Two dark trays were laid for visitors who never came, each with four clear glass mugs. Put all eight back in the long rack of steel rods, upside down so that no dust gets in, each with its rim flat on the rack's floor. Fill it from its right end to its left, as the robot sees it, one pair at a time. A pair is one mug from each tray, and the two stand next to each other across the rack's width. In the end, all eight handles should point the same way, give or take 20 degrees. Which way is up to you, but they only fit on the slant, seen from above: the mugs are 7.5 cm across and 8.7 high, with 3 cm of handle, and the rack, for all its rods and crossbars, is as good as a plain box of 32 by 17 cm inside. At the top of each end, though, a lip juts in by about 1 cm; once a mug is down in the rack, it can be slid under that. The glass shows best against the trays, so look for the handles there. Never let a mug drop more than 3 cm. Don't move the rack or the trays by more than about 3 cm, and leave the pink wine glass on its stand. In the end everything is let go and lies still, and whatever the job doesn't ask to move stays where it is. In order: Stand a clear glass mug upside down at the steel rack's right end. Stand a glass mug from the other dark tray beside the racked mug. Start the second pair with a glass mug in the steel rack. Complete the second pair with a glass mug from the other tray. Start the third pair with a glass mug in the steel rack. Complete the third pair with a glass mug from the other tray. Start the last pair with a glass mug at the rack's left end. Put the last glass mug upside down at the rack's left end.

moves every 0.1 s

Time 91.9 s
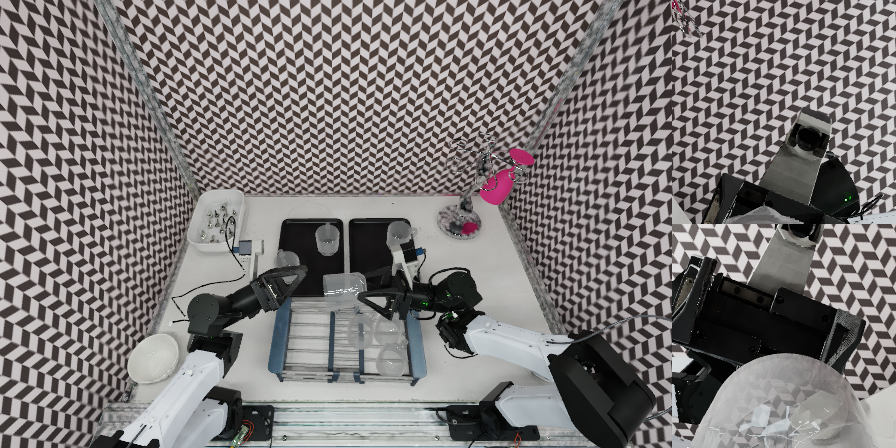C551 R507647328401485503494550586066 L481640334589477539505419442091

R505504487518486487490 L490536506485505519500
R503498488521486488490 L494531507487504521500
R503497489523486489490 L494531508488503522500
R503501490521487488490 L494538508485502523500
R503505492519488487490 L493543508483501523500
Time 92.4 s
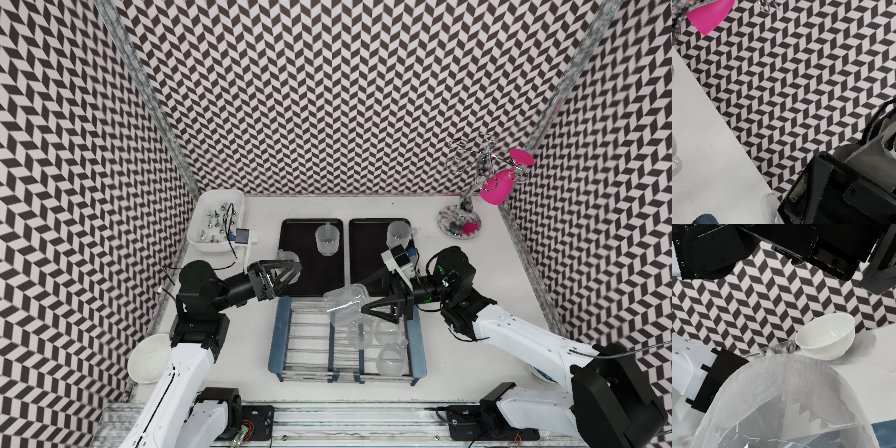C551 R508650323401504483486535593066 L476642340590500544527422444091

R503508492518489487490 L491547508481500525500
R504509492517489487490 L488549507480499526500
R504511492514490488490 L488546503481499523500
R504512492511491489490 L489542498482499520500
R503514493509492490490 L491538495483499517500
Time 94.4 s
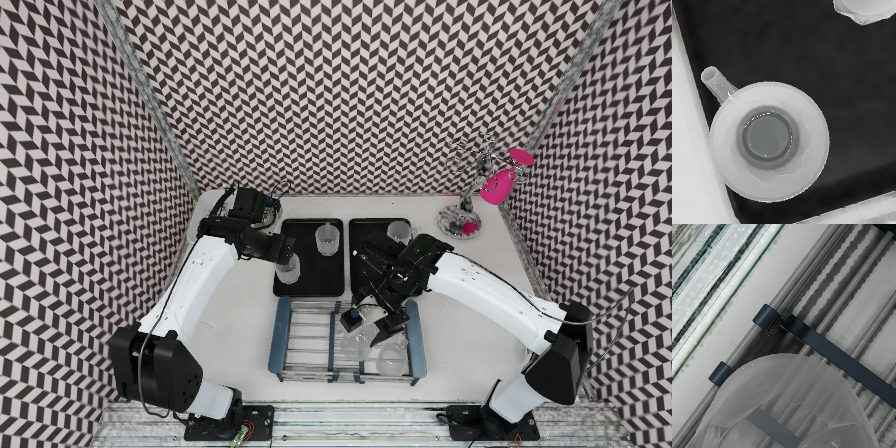C551 R511671311459585468440502580066 L458667366520588544596492473091

R501511499509492487490 L493521491488498511500
R499509498508492489490 L496519491488499509500
R499509498507493490490 L499518489489499506500
R500508498506494491490 L499516487489499503500
R499507498506494491490 L500515485490500502500
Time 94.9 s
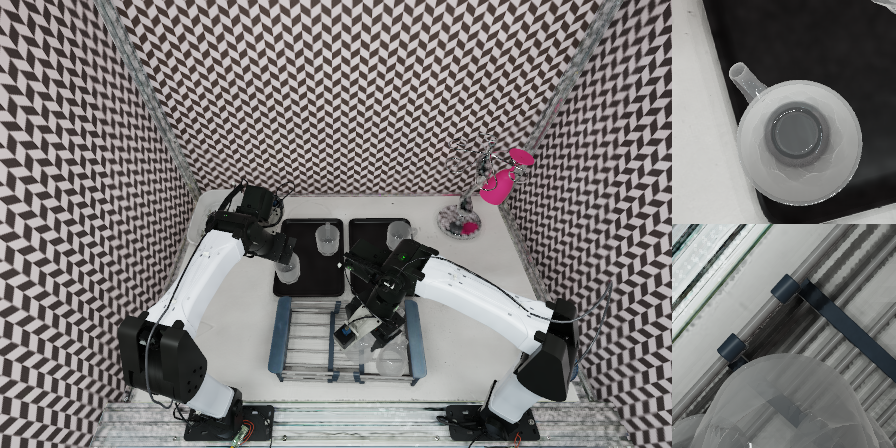C551 R511674309473592473432502574066 L457668368512590542597500474091

R498506498505495493490 L501515485490500501500
R498505499503496495490 L501514486490500500500
R498504500502498496490 L502515486490500500500
R498503501501499497490 L502514487490500500500
R498502501 L502510489492500500500
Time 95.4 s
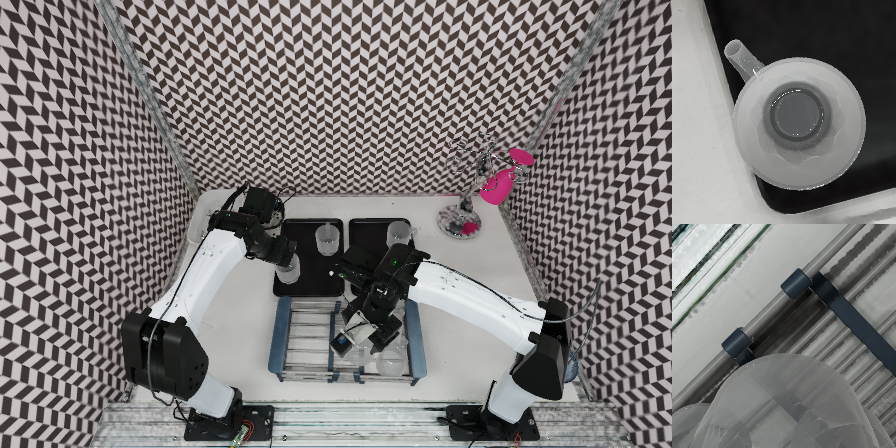C551 R510675308478594475429502570066 L457671366510592537597500474091

R498501501 L501505492495500499500
R498501501 L501501496
R498501500
L501498501
L500498501
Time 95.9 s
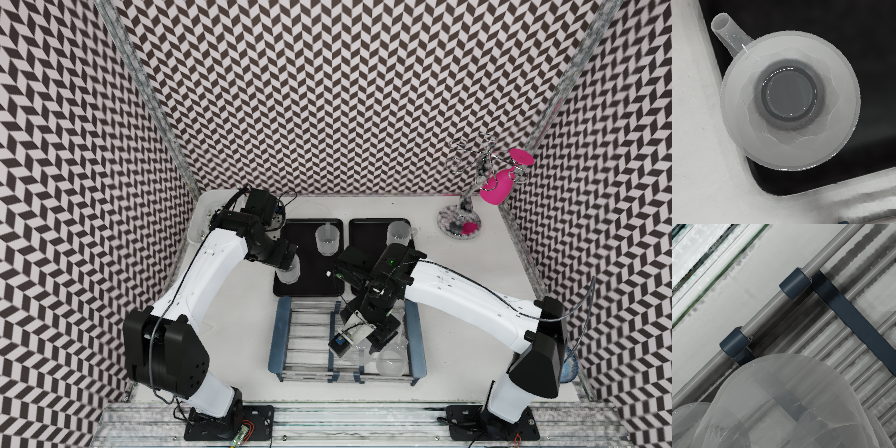C551 R510675308480595475429503570066 L457672364511594533596498474091

L500498501
hold
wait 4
R498502502 L501503505503499500500
R497505503501502501490 L502508509504500499500
R496511504 L502522511504500499500
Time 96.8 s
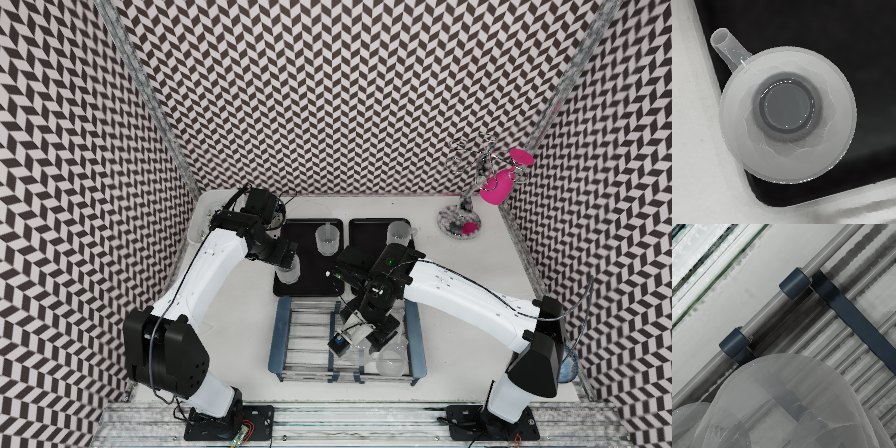C551 R510676308480595475429504571066 L458673366512593536597498474091

R495516504501502502490 L502537510503500500500
R497523503 L503545507
R497525502 L503546508
R497527502501501502490 L502542508502499500500
R496529502502501503490 L501539507501499500500
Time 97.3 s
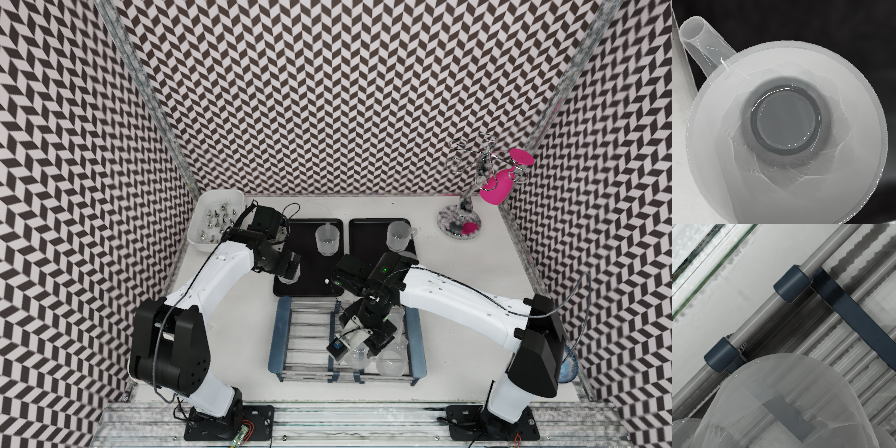C551 R509684308481595475430505571066 L458688366512593536597498474091

R497533501502501503490 L502532510
R496532501502501503490 L502527511500500501500
R496522502503500504490 L501520509
R498518501502500503490 L502520510
R501517500 L502518511
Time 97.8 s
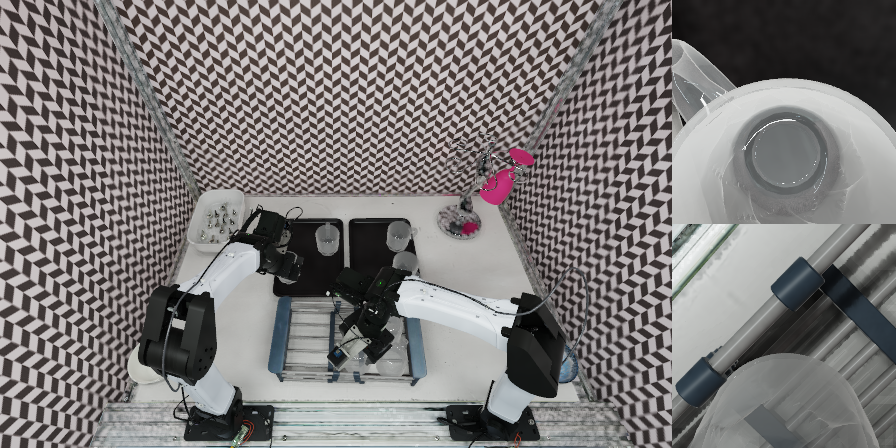C551 R510695308480595475430504572066 L459695370512593536597498474091

R503516499 L502517510
R505511499501499501490 L502514511
R506505500 L502509512
R507503500 L503508513
R509503500 L502508512500500501500
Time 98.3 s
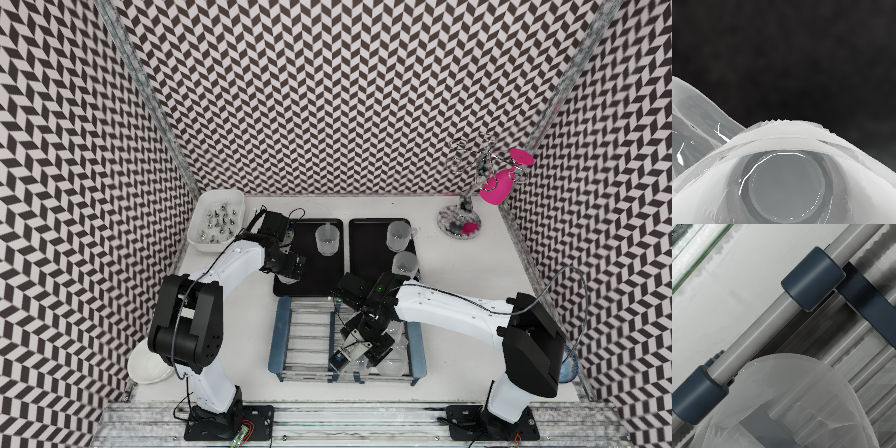C551 R511699307481595475430505571066 L460700373512593535597498475091

R508501500 L502507509
R508499501501499502490 L501506507
R510500500 L501507505
R510501500 L501506504
R510502500 L500506503
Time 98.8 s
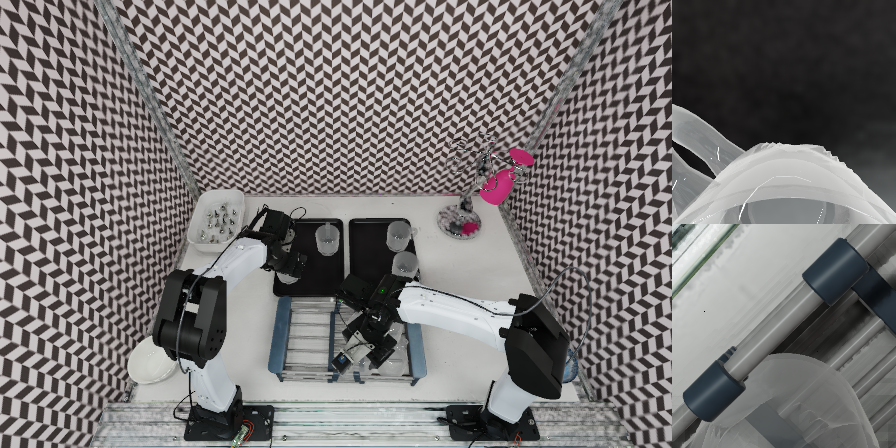C551 R512699306480595475429504571066 L460701375511593535597498475091

R508501500 L500505503
R507501500 L500504503
R507502500 L500504502
R507502500 L500504502
R506502501 L500504502
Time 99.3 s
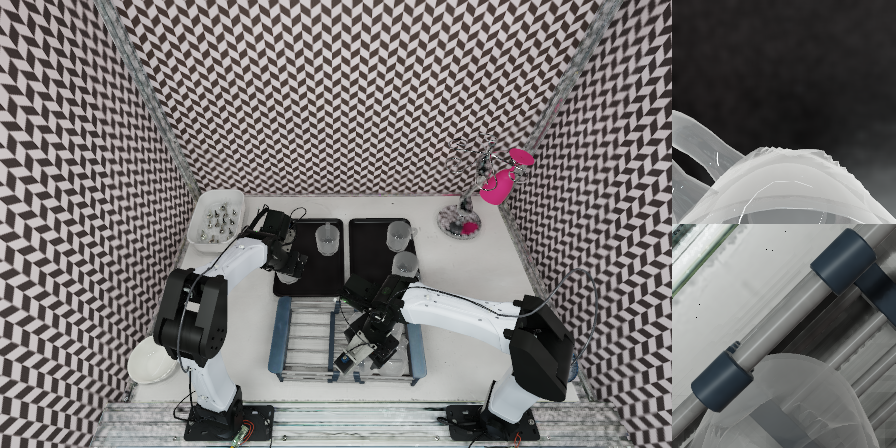C551 R513699306479595475429503571066 L460702375511593534597498475091

R504502500 L500502501
R503502500
R503502500
R503502500
R502502500
R502502500
R502502500
R502502500
R502502500
R502502500
R502502500
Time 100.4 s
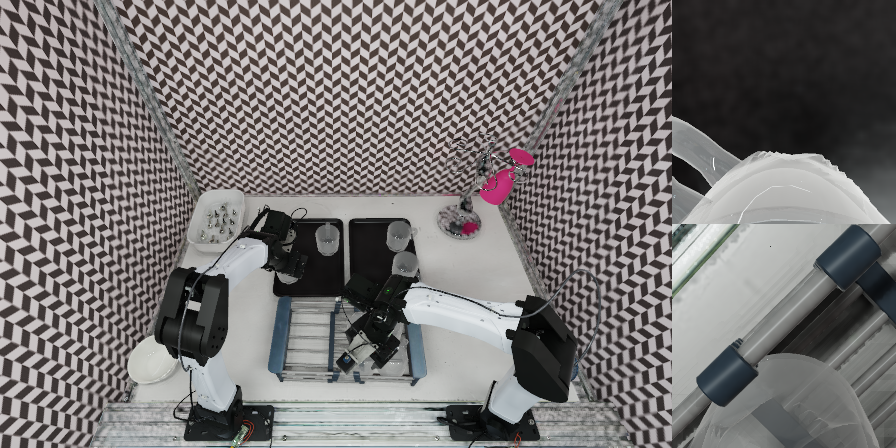C551 R513699306478594475429502570066 L461702375511593534597498474091

R502502500500500498514 L500500500500500500460
R502502500500500498510 L500500500500500500460
R502502500500500498509 L499500500500500500460
L499500500500500500460
R498497498 L499500499499500500460
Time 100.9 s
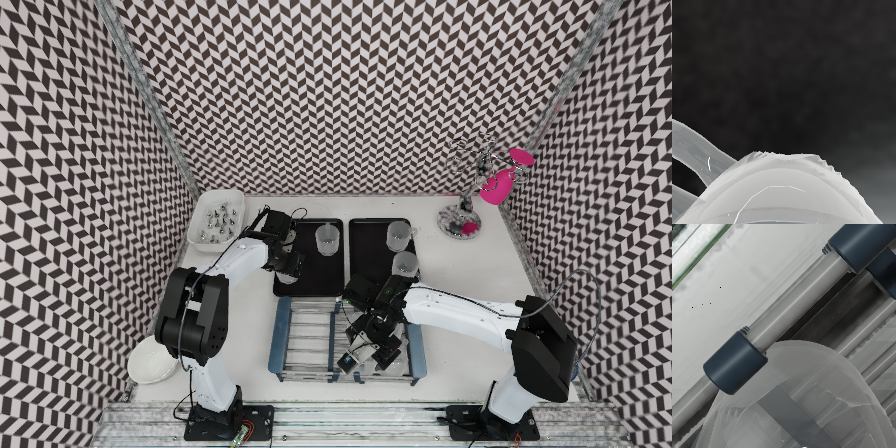C551 R514700307480595476429503571076 L461702375511593534597498474073

R498493498 L499500497
R498485498500500502500 L498491495497500501490
R497477498501500504500 L497483492496500501490
R496466499503500507500 L498465489495499500490
R495456500505500511500 L499451489495499499490
R494445499508500516500 L504435489494496496490
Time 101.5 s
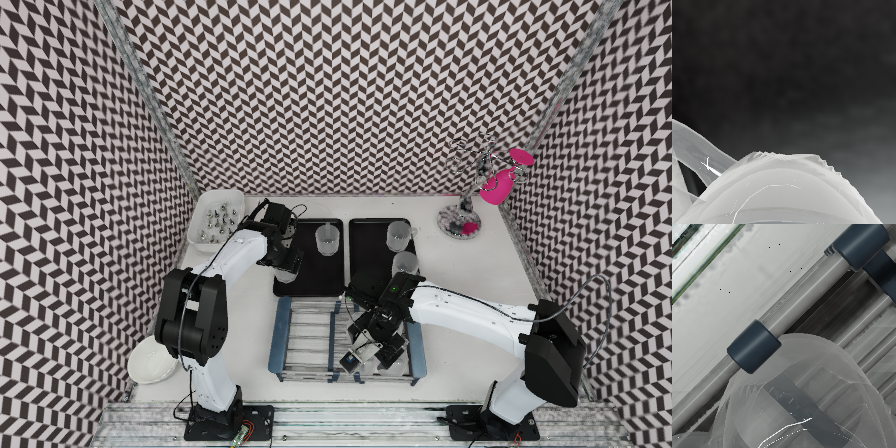C551 R515693306478595478429500571076 L460694374510595528597497475073

R493440498509499520500 L508425486493494493490
R492442499506501522500 L514429482490490488490
R491446500502503524500 L519441477486488485490
R491456504495506525516 L524463474483486482490
R492463505490508526516 L528481476481485480490
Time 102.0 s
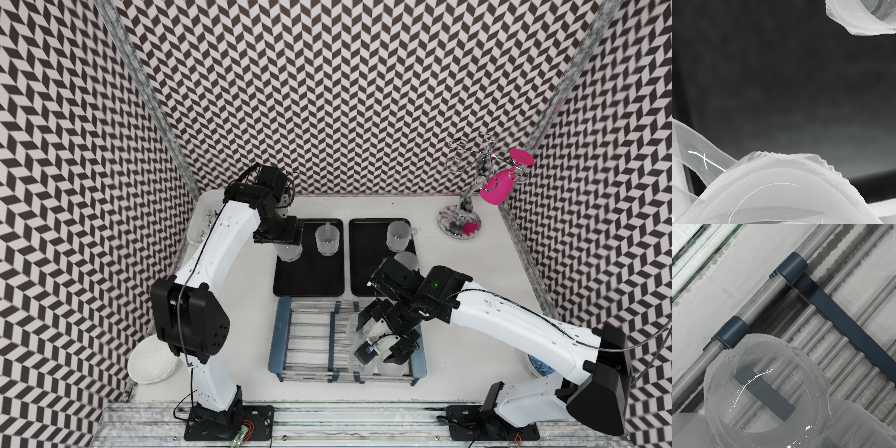C551 R516677308457589484435482574087 L465668374520594526598483488073

R493469506487510527509 L530493476479484480490
R494472506485510527500 L532492479480484479490
R493469507485510528500 L532487481481484478490
R492467508486510528500 L532483481482484478490
R492466508487509528500 L532483481481484478490
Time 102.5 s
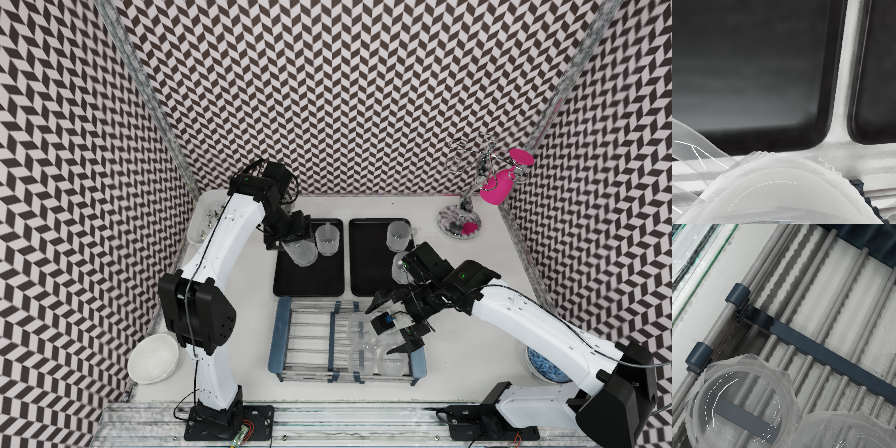C551 R519672313435573480455484588091 L474665369536592513592462512073

R493465508488509529500 L533483480480484478490
R494464510488510529500 L533483480479485478490
R495463510489510529500 L533482481478485478490
R496462512489509529500 L532480481478486478490
R497461512490509528500 L532480480478486477490
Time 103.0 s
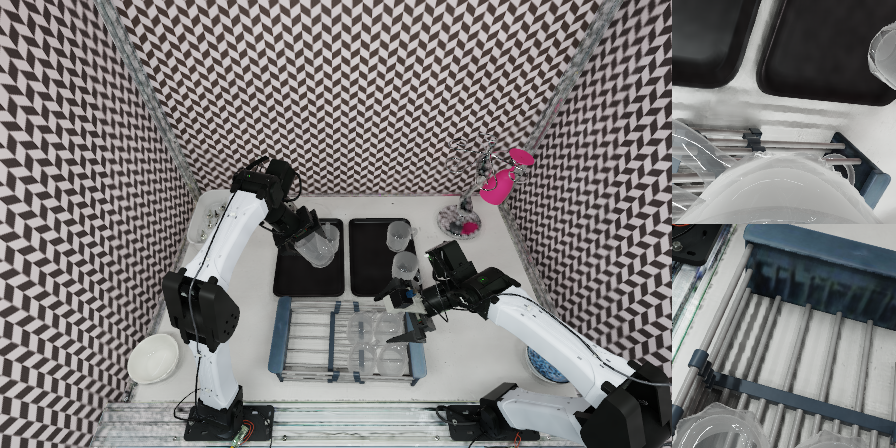C551 R521666318415551484477492597091 L484661365553585504578450538073

R498462512490509527500 L532478479477487477490
R500462510490509527500 L532477479476487477490
R501462510489509526500 L531476479476488477490
R502462511489509525500 L531475479476488477490
R502460512491509525500 L530475478475489477490
